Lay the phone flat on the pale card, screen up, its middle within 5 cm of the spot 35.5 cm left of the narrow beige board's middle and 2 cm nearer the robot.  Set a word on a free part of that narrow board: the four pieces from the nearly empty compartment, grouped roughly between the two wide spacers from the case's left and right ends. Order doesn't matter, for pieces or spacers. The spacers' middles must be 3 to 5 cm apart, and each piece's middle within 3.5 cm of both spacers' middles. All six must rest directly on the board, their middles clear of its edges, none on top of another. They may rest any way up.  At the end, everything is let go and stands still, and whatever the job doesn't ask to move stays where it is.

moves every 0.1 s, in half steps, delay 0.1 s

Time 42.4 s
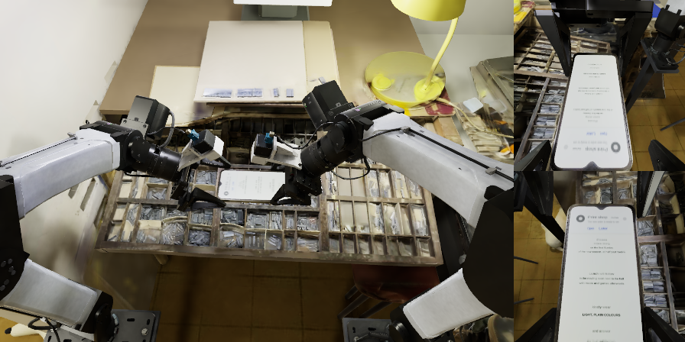C555 R507638339437578503505499600077 L484635337587548496495500400094

L520520512
L519522510
L521524507
L519526510
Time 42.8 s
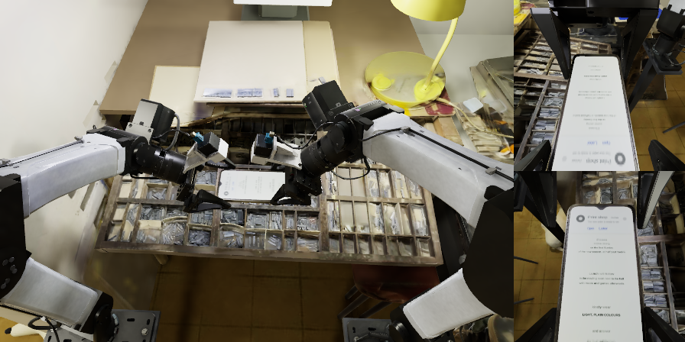C555 R507638339437578503505499600077 L486637337588547496495501400094

L517524510
L511520511
L509518511
L507516511
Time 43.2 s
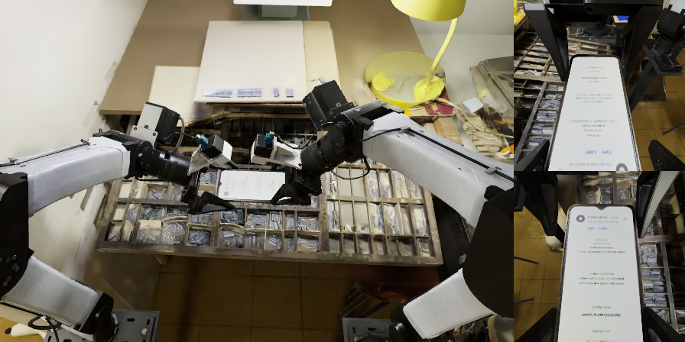C555 R507638339437578503505499600077 L487638337589546496495501400094

L505518509
L505518507
L505518507
L505518507499498504491
L505518507499498504491
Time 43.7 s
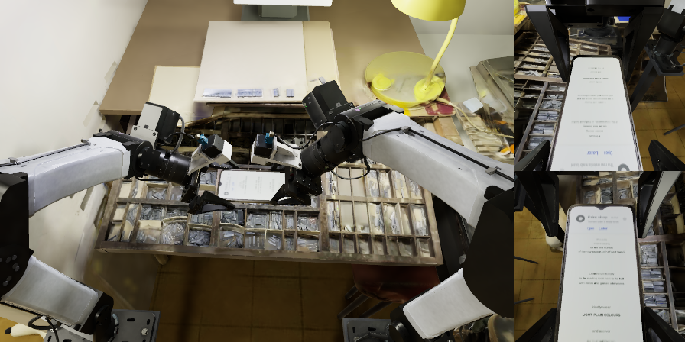C555 R507638339437578503505500600077 L488638337589546496495501400092

L505518507499498504482
L505518507499498504482
L505516505497500504482
R501498506 L505516505499500504482
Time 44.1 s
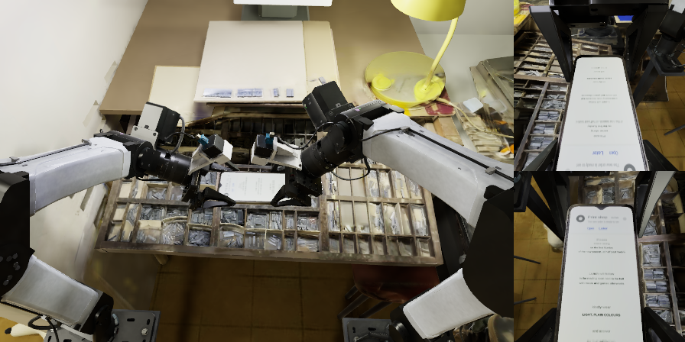C555 R507638338437578502505501600077 L488638338589546496495501400077

R499498504 L505514505499498504491
R499498506 L503514506499498504491
R499496506 L503514506499498504491
R499496506 L503514506
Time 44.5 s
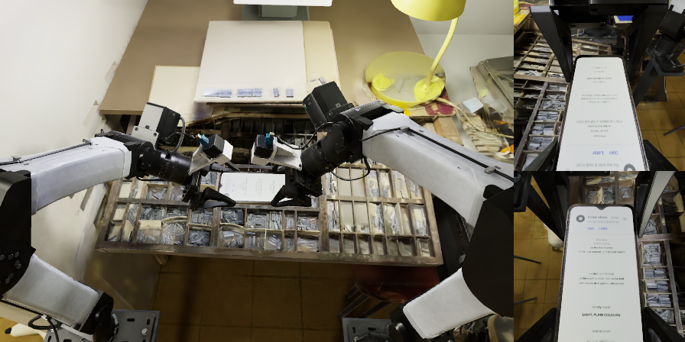C555 R508639338438578502505502600077 L488639338589546496495500400077

R499496506 L503512506
R499496506 L503514506
R499496504 L503512506
R499496504 L502512504
R499496504 L502512504499498506490
R499496504 L502512504499498506490
R499496504 L502512504499498506490
R499496504 L502512504499498506490
R499496504 L502512504499498506490
R499496504 L502512504499498506490
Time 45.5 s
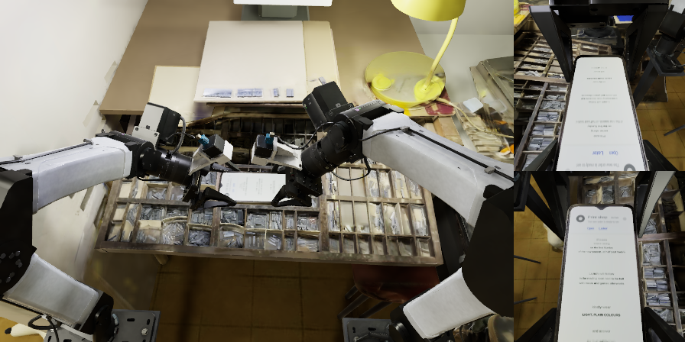C555 R508639338438578502505501600077 L488639338589545496495501400077

R498496502 L501510504499498506490
R496496502 L500510502499498506490
R494494503 L500506502
R494494503 L500506502
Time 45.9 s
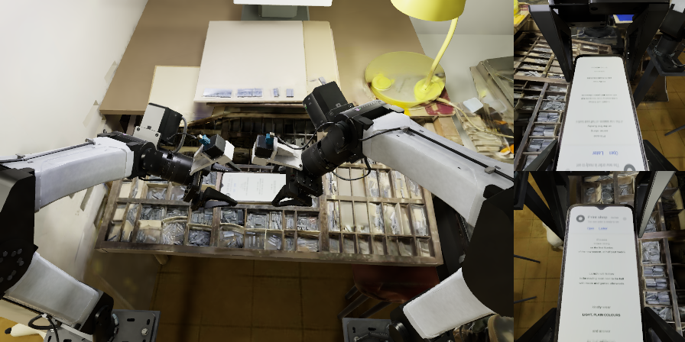C555 R508639338439579502506501600077 L488639338589546496495501400077

R494494503 L498506502
R494494503 L498504502
R494494503 L498504502
R494494503 L498504502
R494494503 L498504502
R494494503 L498504502
R494494503 L498504502
R494494503 L498504502
R494494501 L498504500
R494494501 L498504500
R496494501 L498504500
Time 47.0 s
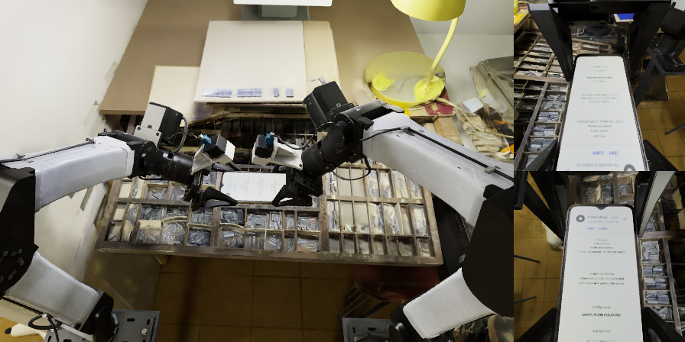C555 R508639339439579503506501600077 L488639338589546496495501400077

R496494501 L498504500
R494496501502498502519 L498504500
R494496501502498502518 L498504500
R498498498500498500514
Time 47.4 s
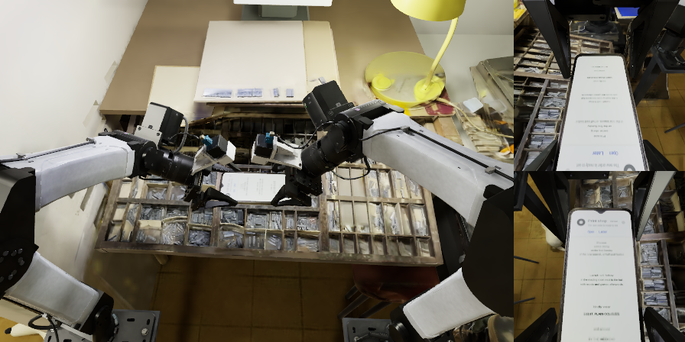C555 R505636341435576506504496600093 L488643338585552496497497400077

R516520486491502493500 L504476501504502487490
R525534477486504488500 L508466501508504485490
R529536476486504486500 L508468501508506485490
R549524476484504484500 L506468499508506485490
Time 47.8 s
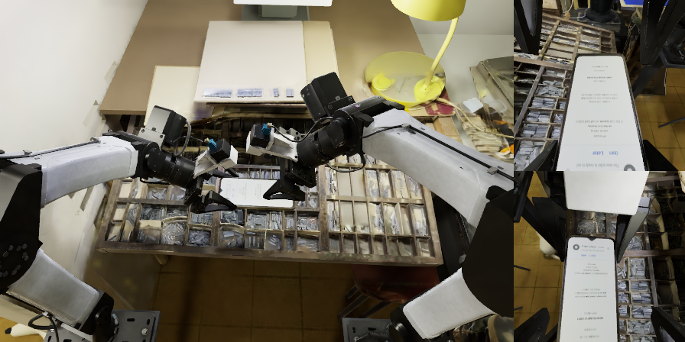C555 R503634342432573507503493600093 L487644338584554496498496400077

R569510473484504484500 L506468499508506485490
R593496470484508482500 L508468499508506485490
R609488470484512482500 L508468499508506485490
R609506468479522480500 L496462501508498485490
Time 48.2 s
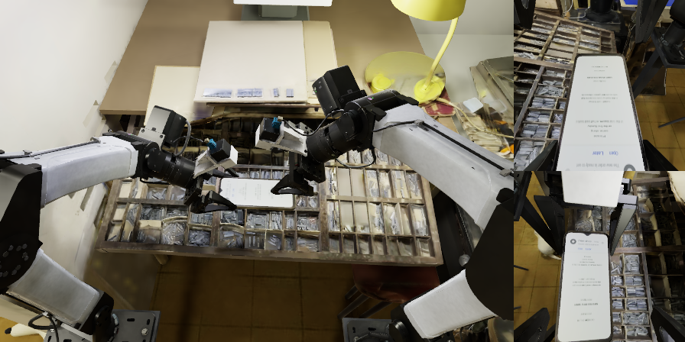C555 R509629344432573510506491599093 L487644338584554496498496400077

R601526469475530481500 L486456502510490485490
R599546471471538480500 L468448500510476487490
R603560473467546480500 L454440506512466486490
R608568476465554478500 L445436515515458488490
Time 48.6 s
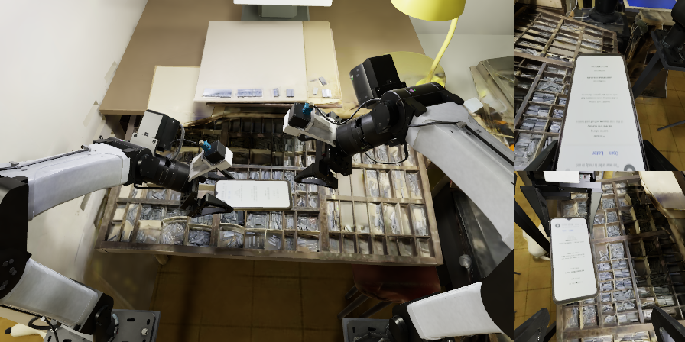C555 R521624346433572520518489598093 L484643336584554502506495400077

R611568482465558478500 L444436517515454490490
R609566486467560478491 L442440518513452490490
R610564490469560478491 L440442518511450493490
R610568490469562478482 L438444520511450493490
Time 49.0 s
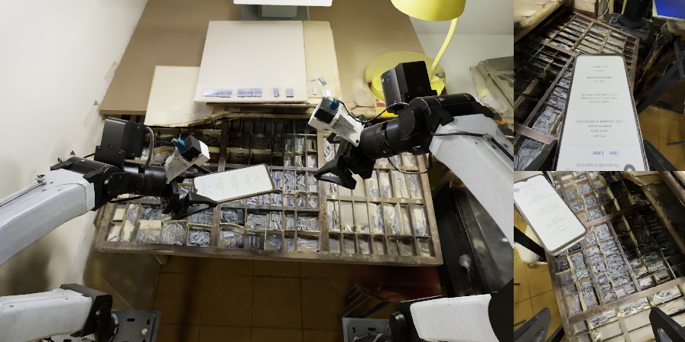C555 R535625348442574533544494590086 L474636336580553527533497406077

R610570490469562480482 L436446518511450495490
R612576492469562482482 L433450515509450495490
R610580496469562482482 L433452513508450497490
R609588500470562484482 L435456514508450497490
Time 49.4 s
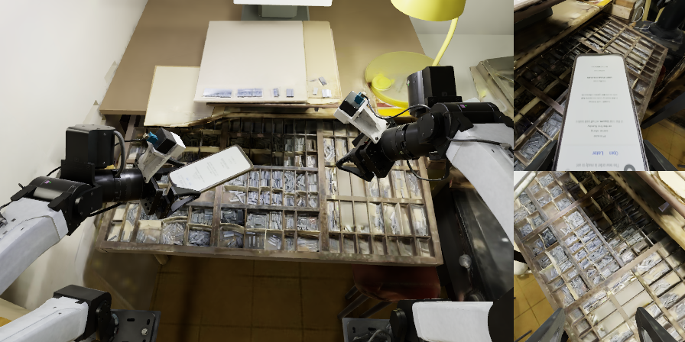C555 R546627352452576543563496577062 L465631337572552545554499416077

R605592505470562486482 L435458514508450497490
R584586495470548488482 L453466514510462497490
R582594498468548488482 L456466520510464499490
R585602499468548490482 L459466525512462498490
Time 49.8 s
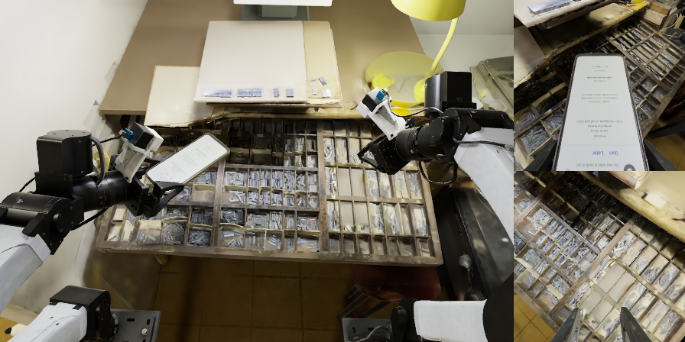C555 R557631357464578552579496561034 L457627338559554560572499430077

R580600494466544490487 L463464527512466498490
R584604495466548490493 L464456531516464498490
R587602499468550490500 L464450537518462500490
R580596492471546492500 L470448536520466499490
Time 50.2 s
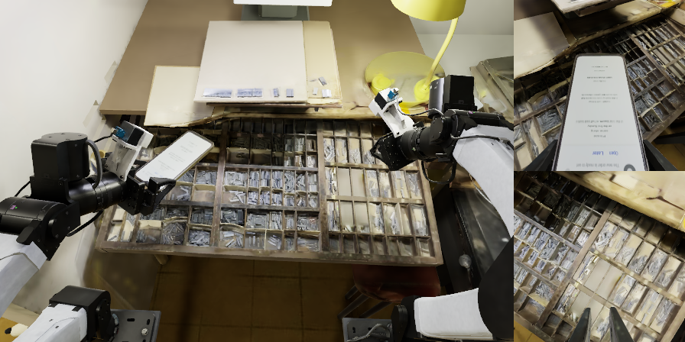C555 R567638364474580555590499544018 L451628340544558568584499446077

R584602493469548492500 L471440540524464499490
R586602493469550492500 L465430545526460499490
R579598488469546492500 L469426544528464496490
R583596489471548492500 L468420546530462496490
